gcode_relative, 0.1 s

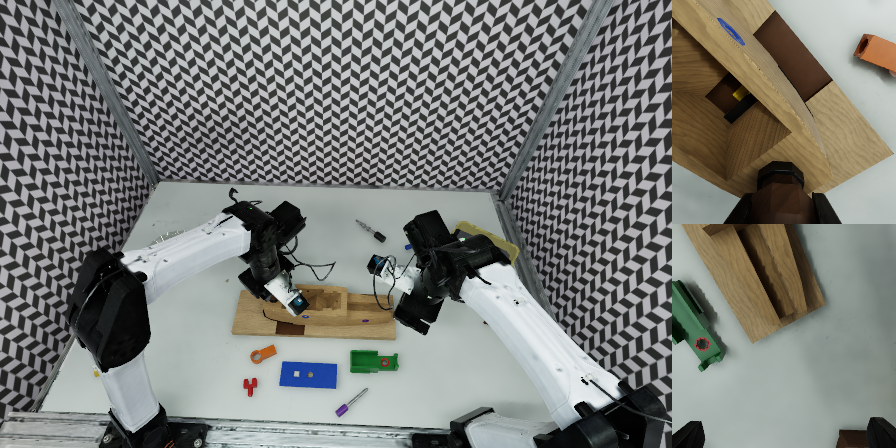R 238 -201 176, 24 10 -97, 88 -44 17, 91. L 286 102 108, 3 1 -100, -74 67 -2, 32. Camera -110 -51 817, 65 2 -76, 4 -100 1

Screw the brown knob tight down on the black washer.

T1 G91 G1 X-2.5 Y-0.6 Z-5.7 A0.9 B1.1 C1.4 S63.0
T2 G91 G1 X0.0 Y0.0 Z0.0 A0.0 B0.0 C0.0 S0.0
